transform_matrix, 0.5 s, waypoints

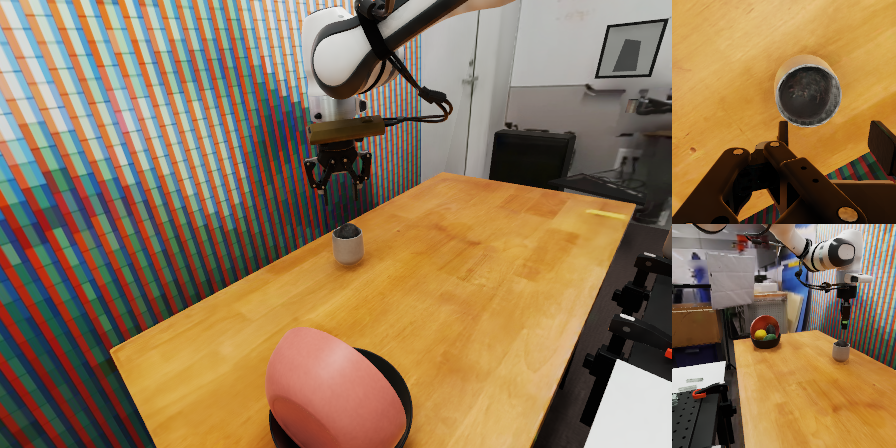R 705 264 160, 0 -1 -100, 49 87 0, 62. Camera 188 685 424, 71 -55 -44, -64 -76 -8
matrix: -0.873 0.488 0.000 0.705 0.488 0.873 -0.006 0.264 -0.003 -0.005 -1.000 0.160; gripper: 0.062

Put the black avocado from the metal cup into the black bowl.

matrix: -0.872 0.490 -0.002 0.698 0.490 0.872 -0.001 0.260 0.001 -0.001 -1.000 0.089
